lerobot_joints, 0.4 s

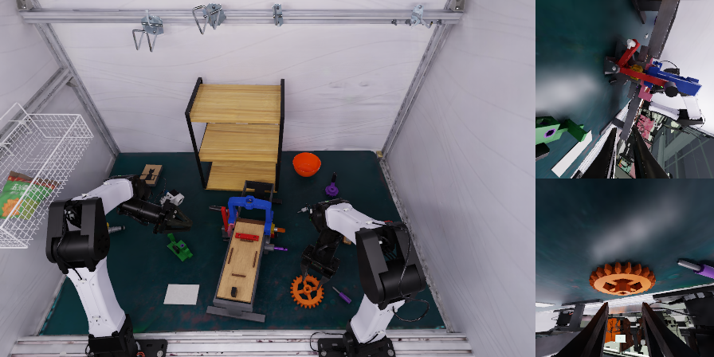R joints 14 98 59 -73 -21 41, 176 -199 51, -43 26 -86, -53 -85 1, 44. L joints 4 117 82 -76 61 12, 329 181 115, -10 -89 -45, 14 -46 88, 21. Camera -139 -67 873, 66 0 -75, -1 -100 0
{"right_j1.pos": 14.0, "right_j2.pos": 98.2, "right_j3.pos": 58.9, "right_j4.pos": -73.4, "right_j5.pos": -21.0, "right_j6.pos": 41.3, "right_grip.pos": 48, "left_j1.pos": 3.9, "left_j2.pos": 116.9, "left_j3.pos": 81.9, "left_j4.pos": -75.6, "left_j5.pos": 61.3, "left_j6.pos": 11.5, "left_grip.pos": 23}

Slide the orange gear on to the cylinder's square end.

{"right_j1.pos": 15.9, "right_j2.pos": 99.1, "right_j3.pos": 53.5, "right_j4.pos": -65.6, "right_j5.pos": -22.3, "right_j6.pos": 43.8, "right_grip.pos": 49, "left_j1.pos": 3.9, "left_j2.pos": 116.9, "left_j3.pos": 81.9, "left_j4.pos": -75.6, "left_j5.pos": 61.3, "left_j6.pos": 11.5, "left_grip.pos": 23}
